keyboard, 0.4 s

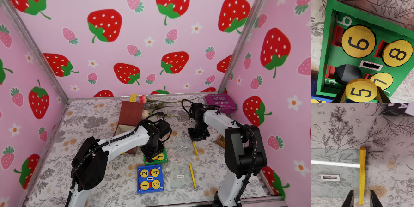R 220 756 424, -2 100 2, 99 1 17, 23. L -11 757 337, 6 100 2, 87 -7 48, 39. Camera 810, 0 73 68, 100 0 0

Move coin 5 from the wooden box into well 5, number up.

R> x1 L> d2 x39
